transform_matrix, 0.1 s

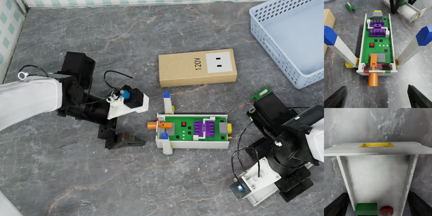R 204 -169 13, 0 1 -100, 82 57 1, 88. L 299 132 66, 1 -77 -64, -100 -1 0, 89. Camera -1 5 713, 47 11 -88, 6 -99 -9
right matrix: -0.566 0.825 -0.002 0.204 0.825 0.566 0.015 -0.169 0.013 0.007 -1.000 0.013; gripper: 0.088
left matrix: 0.008 -1.000 0.007 0.299 -0.636 -0.010 -0.772 0.132 0.772 0.002 -0.636 0.066; gripper: 0.089

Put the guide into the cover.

right matrix: -0.559 0.829 -0.001 0.204 0.829 0.559 0.021 -0.167 0.018 0.011 -1.000 0.025; gripper: 0.090
left matrix: 0.003 -1.000 0.011 0.298 -0.663 -0.010 -0.748 0.122 0.748 -0.005 -0.663 0.109; gripper: 0.090
